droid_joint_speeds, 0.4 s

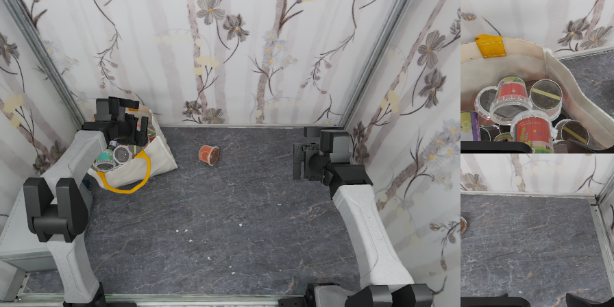R joints 1 72 71 -41 0 -1, 337 -303 231, 75 1 -67, 2 -100 1, 74. L joints -2 116 102 -29 9 8, 535 264 157, 72 -18 -67, -25 -97 0, 74. Camera -122 -46 895, 62 -3 -78, -2 -100 2

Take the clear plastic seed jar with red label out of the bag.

[0.00, 0.00, 0.00, 0.00, 0.00, 0.00, 0.01, -0.04, 0.07, -0.12, 0.21, -0.18, -0.07, 0.00]
